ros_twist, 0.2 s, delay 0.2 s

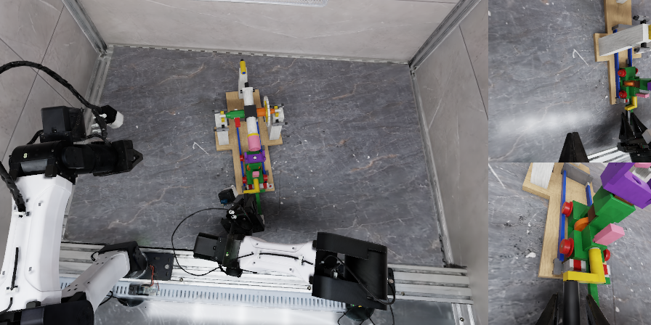R 186 10 52, 85 -10 -52, 16 -89 43, 27. L 249 285 198, 39 -35 -85, 8 -91 41, 0. Camera 23 20 829, 34 1 -94, 6 -100 1

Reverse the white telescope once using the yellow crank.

right_twist: {linear: {x: -0.038, y: 0.007, z: 0.029}, angular: {x: -0.01, y: 0.00, z: 0.00}}
right_gripper: {position: 0.027}
left_twist: {linear: {x: 0.010, y: -0.016, z: -0.003}, angular: {x: 0.12, y: -0.21, z: -0.16}}
left_gripper: {position: 0.040}
